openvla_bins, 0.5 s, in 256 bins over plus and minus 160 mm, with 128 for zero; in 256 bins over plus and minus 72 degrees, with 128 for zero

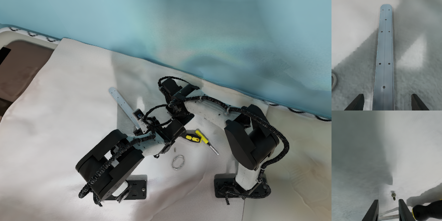R 50 31 878, -6 30 95, 67 72 -19, 26. L -103 56 873, -51 -37 77, 77 -59 22, 59. Camera 867, -1 -36 -93

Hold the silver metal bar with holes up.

126 135 133 127 126 117 70 126 133 136 129 128 129 163
